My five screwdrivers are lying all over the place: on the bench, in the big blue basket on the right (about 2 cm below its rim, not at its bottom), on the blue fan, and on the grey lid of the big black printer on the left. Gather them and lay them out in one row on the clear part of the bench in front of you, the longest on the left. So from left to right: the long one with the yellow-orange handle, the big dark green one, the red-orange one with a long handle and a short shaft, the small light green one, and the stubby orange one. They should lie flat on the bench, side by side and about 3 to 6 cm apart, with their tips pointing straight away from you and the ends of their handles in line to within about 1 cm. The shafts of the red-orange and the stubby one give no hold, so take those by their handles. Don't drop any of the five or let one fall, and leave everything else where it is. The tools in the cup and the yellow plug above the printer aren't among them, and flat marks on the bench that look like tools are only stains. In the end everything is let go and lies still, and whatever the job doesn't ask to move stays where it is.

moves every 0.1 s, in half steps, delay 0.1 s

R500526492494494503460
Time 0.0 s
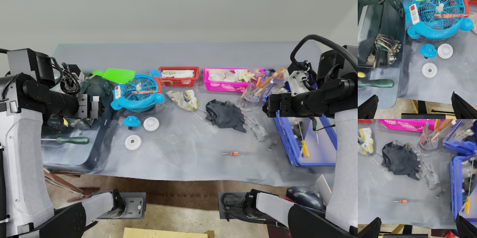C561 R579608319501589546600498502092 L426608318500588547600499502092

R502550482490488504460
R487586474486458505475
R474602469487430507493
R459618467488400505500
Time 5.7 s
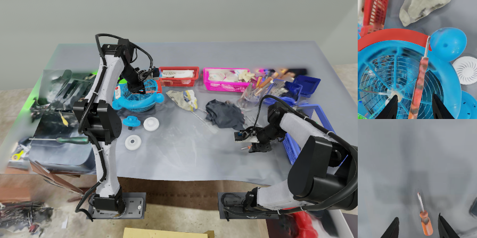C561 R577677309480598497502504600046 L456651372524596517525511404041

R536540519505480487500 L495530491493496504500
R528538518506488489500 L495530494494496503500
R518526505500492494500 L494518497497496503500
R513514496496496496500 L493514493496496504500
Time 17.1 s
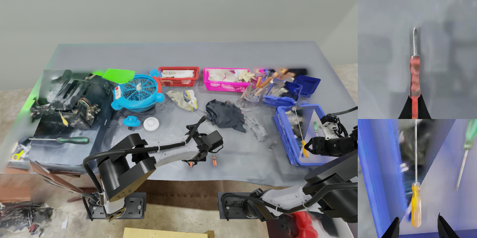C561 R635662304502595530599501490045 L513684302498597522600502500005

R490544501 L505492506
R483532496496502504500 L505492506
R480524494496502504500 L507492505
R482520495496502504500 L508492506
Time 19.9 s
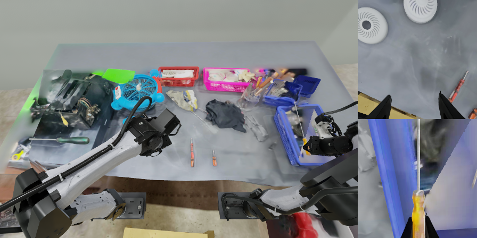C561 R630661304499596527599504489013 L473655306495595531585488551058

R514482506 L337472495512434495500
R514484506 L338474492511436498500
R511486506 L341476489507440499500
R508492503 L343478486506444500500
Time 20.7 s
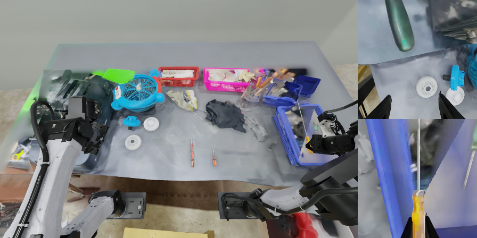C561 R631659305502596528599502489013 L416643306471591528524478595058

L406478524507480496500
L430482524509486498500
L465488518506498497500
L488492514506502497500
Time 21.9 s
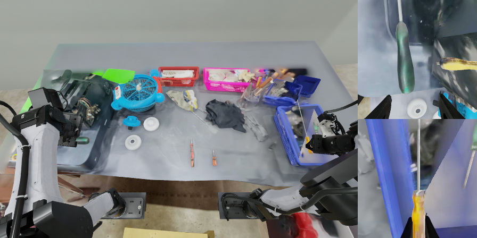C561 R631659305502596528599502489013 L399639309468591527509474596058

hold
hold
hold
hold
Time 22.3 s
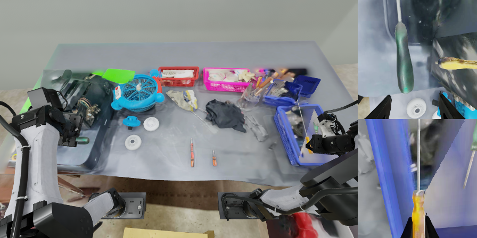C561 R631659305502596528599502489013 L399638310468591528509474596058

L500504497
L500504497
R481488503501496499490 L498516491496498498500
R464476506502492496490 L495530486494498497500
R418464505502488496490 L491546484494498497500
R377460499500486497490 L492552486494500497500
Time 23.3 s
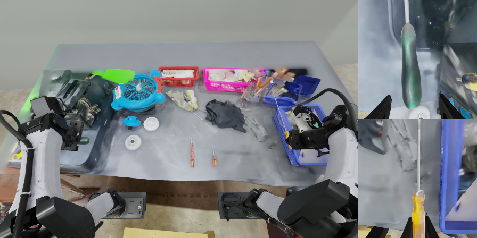C561 R602649307500595530600498504013 L396646308467591527507474596058

R333542469487502507490 L503538494
R339546466486506505490 L503538494
R347550467484514504490 L502534496499500499500
R356554467484520501490 L501532499
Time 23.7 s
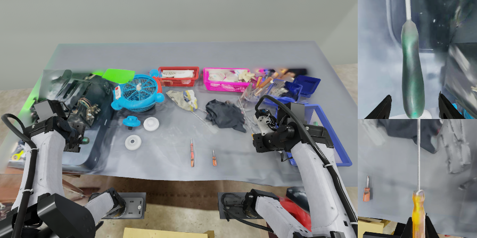C561 R570652305495596527598501517013 L396650308467590528507473596058

R365556472487528495490 L503524497
R371556478490532493490 L503516494
R373560483490534493490 L503512494
R376560489495536491490 L503512494
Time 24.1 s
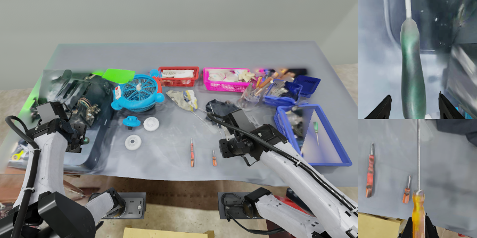C561 R542658300494597522598501519013 L395652309467590528507473596058

R368550499500534494490 L504512496
R357538510506530497490 L504512496
R352536514507526499490 L504512496
R350540511507522499490 L503508497
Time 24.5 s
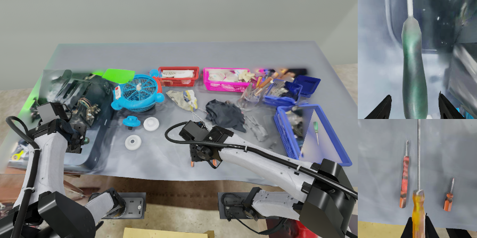C561 R517666298499598519599499512013 L396653308467590528507473596058

R355548508507518499490 L501506499
R358554505507516499490
R395562504506516497490
R428570504504514496490
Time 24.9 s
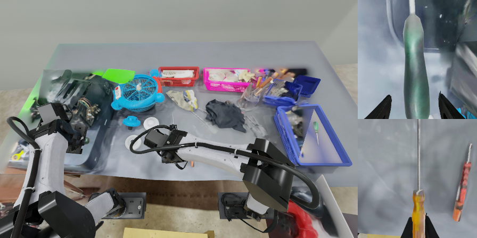C561 R491673298499598520600500507013 L396653308468591527507474596058

R466562507504512496490
R483554511507508499490
R495536510507506499490
R507526505506502495490
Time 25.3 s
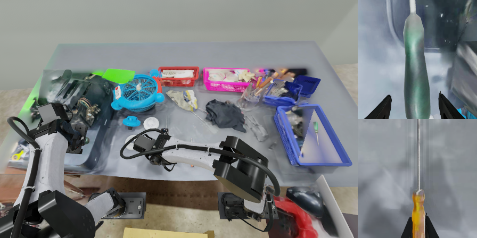C561 R483680299498598522600502502013 L396654308468591527507474596058

R517526501502502490490
R516528499502500490490
R516526499502500490490
R516526499502500490490
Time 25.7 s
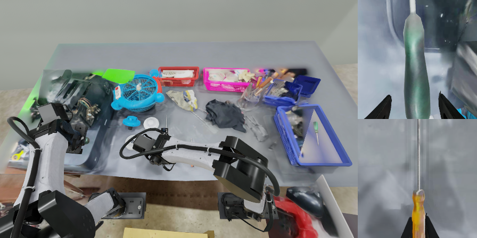C561 R482680300497597523600503501013 L396654308468591527507474596058

R514522498500500492490
R511516498500500494490
R511512498
R507508499
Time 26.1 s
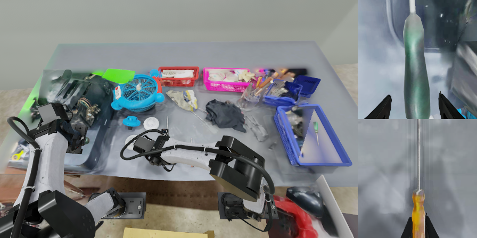C561 R483683300500597523600500501013 L396654308468591527507474596058

R504504499
hold
hold
hold
R500500500500500500533 L500500500500500500460
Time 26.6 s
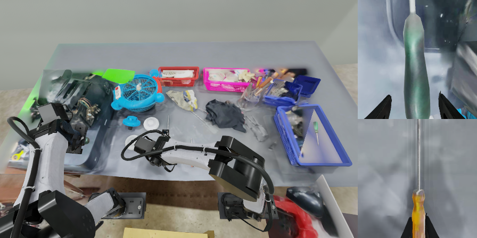C561 R484683299501597523600499501013 L396654308468591527507474596058

R500498500500500500533 L500500500500500500460
R493474504503500503523 L500500500500500500464
R486450508504502507500 L500502497499500501472
R519422512503504506500 L500502497499500501472
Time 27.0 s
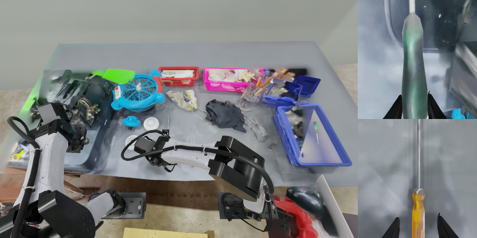C561 R485683299502597523600498500045 L396653308468591528507473596029

R544392519502508509500 L500502497500500500472
R588388528502510511500 L498474504501502501490
R626406534501512510500 L494448511506502503490
R653438528496510504500 L511438500503502503490
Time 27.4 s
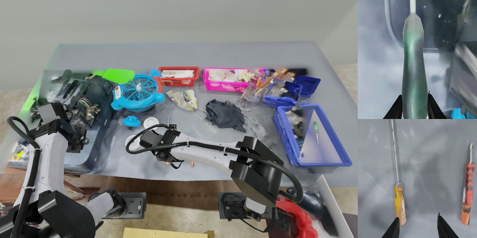C561 R495672301503597523600498495045 L396653308468591527508474596027

R653456522494508503500 L526436490500500503475
R649462520494504505500 L520444495504498504475
R648462519494502505500 L504448507511496509475
R649464518494500505500 L492454512514494509490
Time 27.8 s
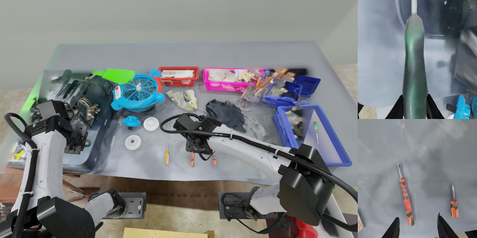C561 R523666307506598521599497483045 L400650305471593522509479597026

R648466516493498504500 L493458510511496509490
R648468513493494504500 L493458510511496509490
R645470513493492504500 L493458510511496509490
R644472512493488507500 L494466508510496507490
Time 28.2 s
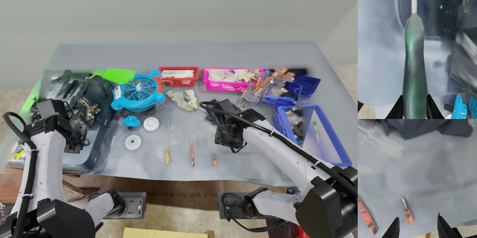C561 R551662311509598515596495473045 L400648305470592524508478597026

R642472513493486507500 L496480504506498503490
R638468520495484507500 L499494501
R636460533500482506500
R639464538503480506500
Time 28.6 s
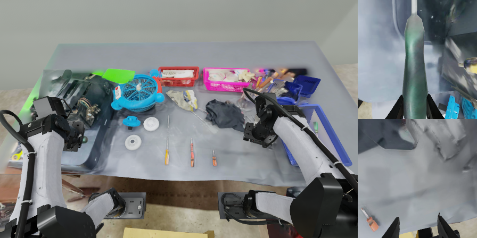C561 R578660312509599508595494468045 L399644306467591527508475596026

R641466539501480504500
R643468537501482504500
R647470542503482503500
R651472540504486502500
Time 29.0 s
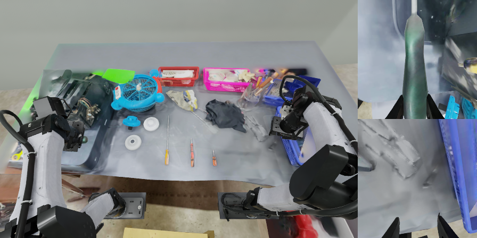C561 R605658316509600503595493468045 L399644306467591527508475596026

R654474540506486500500
R655476542506488500500
R658478542506490497500
R653482539506492497500
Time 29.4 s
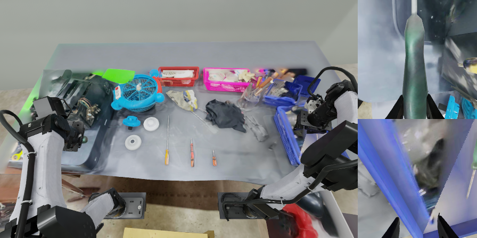C561 R632657322509600501595492469045 L399644306467591527508474596026

R644484533504494496500
R608486517500494500500
R576486506499492501500
R541484503501492501500
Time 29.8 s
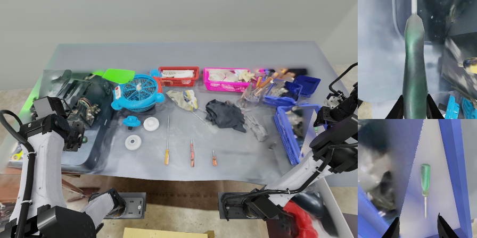C561 R653658326507600498595492469045 L399644306467591527508474596026

R524482505506494497500
R511482503506496497500
R510482502506496500500
R508482500
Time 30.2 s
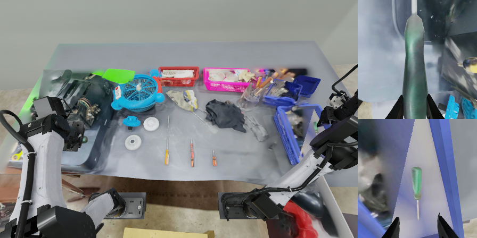C561 R656658326507600497595493471045 L399644306467591527508474596026

R508484503507498499500
R506490500
R500494500
R499494501
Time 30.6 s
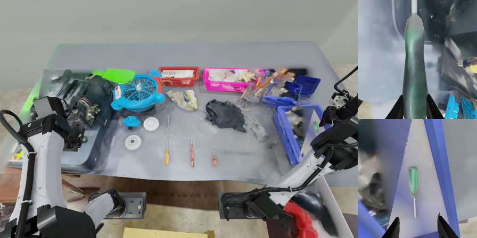C561 R657657325508600498596492472045 L399644306468591527508474596026

R497494503
R498494504
R500494503
R501494501
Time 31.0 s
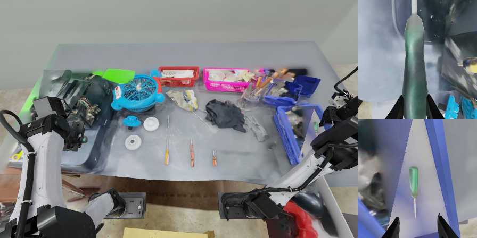C561 R657657326507600499596493472045 L399644306468591527508474596026

R500496500
hold
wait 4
R501504507 L521500499500506503490
R502510514497498500500 L543500496500512503490
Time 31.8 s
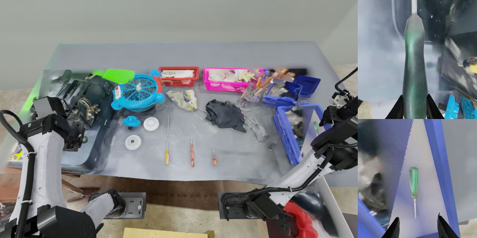C561 R657656326507600499596493472045 L399644307468591527508474596026

R502522523 L581504482498518504490
R503540533493498501500 L608514466497518506490
R499564528488498505500 L627530452491516508490
R496572528487498507500 L630538446488510508490
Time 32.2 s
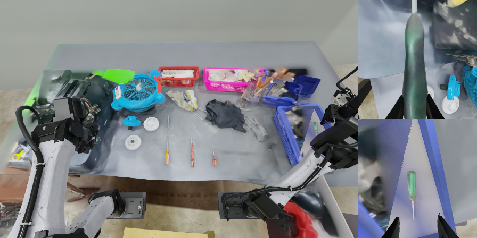C561 R658656328508600500596492472045 L416643305472590532525475594026

R495562521488500505500 L623542444488506511490
R498550515493502501500 L614542447492502515490
R500542511494502500500 L607542454495504515490
R498544507493502501500 L604546462496508517490
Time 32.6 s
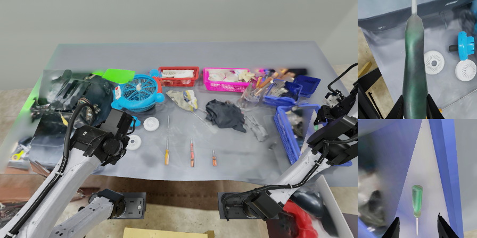C561 R658663331506600498596494473045 L442648297474592529543484589026

R496546504491502502500 L602550475497520514490
R497550506493502501500 L603552485495532513490
R494548503491500502500 L603556497491550508490
R490540501491500502500 L607558507487564507490
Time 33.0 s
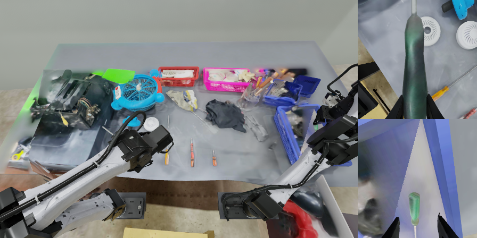C561 R659665332507600499596493473045 L462655294475592531560490579026

R491530502491500502500 L608558512481578506490
R492528500491500502500 L613560510477592508490
R493526501493500501500 L614564509474600510490
R493526501493500501500 L612570506472608514490
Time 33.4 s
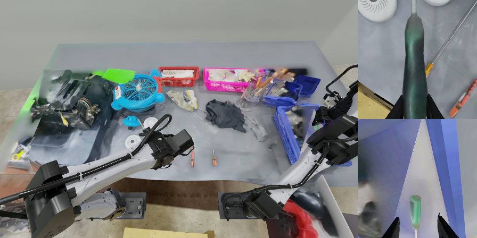C561 R659667332507600499596493473045 L483665297487594531585495552026

R492526500491500502500 L585574501477592513490
R496522498493502501500 L561572496483576511490
R500516497 L533558494491550505490
R500506497 L521546497497532500490
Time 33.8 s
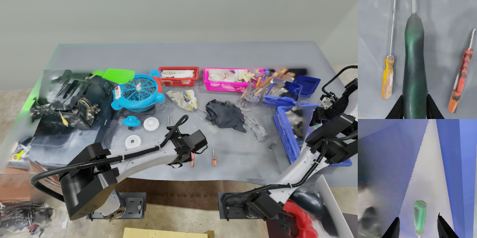C561 R657669332506600496596493473045 L497676299496597524599501512026

L505532493499518501490
L488530487495512507490
L482528484495508510490
L484526485497506508490
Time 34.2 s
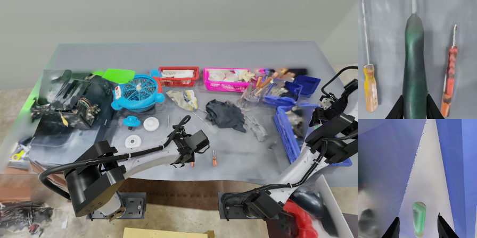C561 R658670332506600495596493473045 L501678300501597525600498503026

L484524485495504507490
L482524487495502507490
L485518489497502506490
L492510494
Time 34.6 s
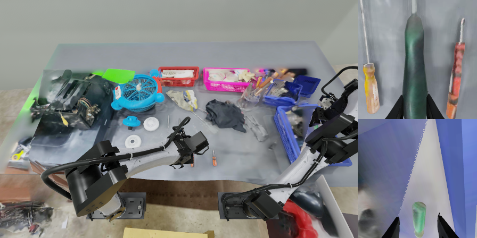C561 R658670332506600495596493473045 L500680299499597524600500502026

L497504497
hold
hold
hold
R501500501501500501460 L500500500500500500536
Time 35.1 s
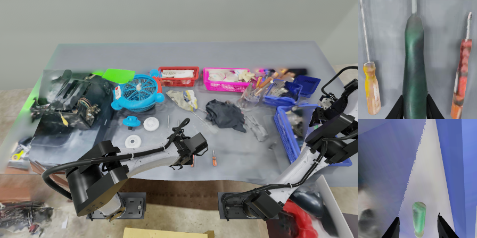C561 R658670332506600495596493473045 L499681299499597523600501501026

R501500501501500501460 L500498500500500500536
R503500503503500500478 L510474507503500497527
R501500504503500500488 L519450512506500492500
R499500501501500501488 L514412506505500490500
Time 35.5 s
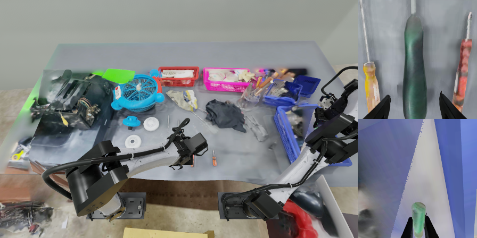C561 R658670332507600494596492473013 L499681298498597523600501501060

R499500501501500501488 L506376500506500489500
R503476506504500499490 L488380484500500492500
R508452509506502497490 L474400469496500496500
R491440502507492496490 L483442475494500497500
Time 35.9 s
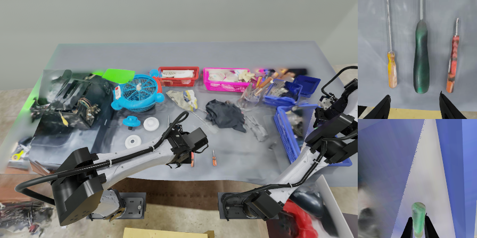C561 R658670332506600494596492473013 L497668297497597523600502501060

R478440496507480496490 L502464490499498493500
R474452489504482499490 L514474501502498490500
R485446498507486493490 L513476502502498490500
R494448503509490492490 L511476503500498492500
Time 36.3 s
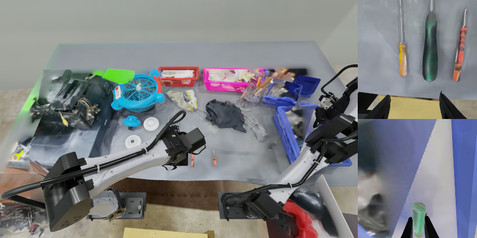C561 R655666330503600493597495477013 L493664293495598519600505500060

R496458501507494493490 L510476502500498492500
R496462501506494495490 L508478503502498493500
R497462500506496495490 L504486502
R499464501505496493490 L501494501
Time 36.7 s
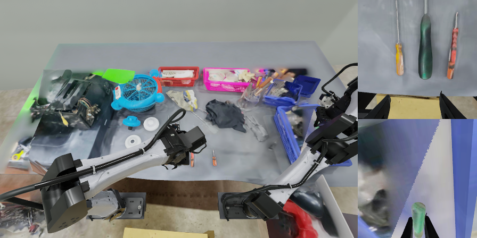C561 R654664330504600495598495479013 L495661294498598520600502500060

R499474501503498494490
R497490500
R499502499
R501508499
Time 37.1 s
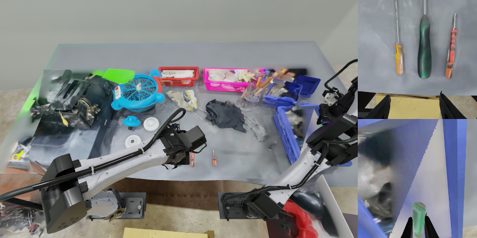C561 R654660331507600497598493480013 L495661293499598520600501500060

R504504499
R504504499
R504504499
R503504500
R503504500
R503504500
R501504501
R501504501
R481500491498492504490 L479494506501496499500
R460496483498484507490 L456486511503492497500
R418486472497458511490 L410472517504490496500
